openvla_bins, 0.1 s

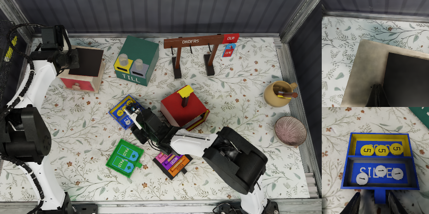R -91 63 960, -53 -18 83, 68 -67 29, 38. L -349 -183 951, -10 -21 97, 99 -9 9, 0. Camera 928, 1 -40 -92

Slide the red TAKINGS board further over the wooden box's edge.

128 128 128 128 128 128 104 127 128 128 128 128 128 0
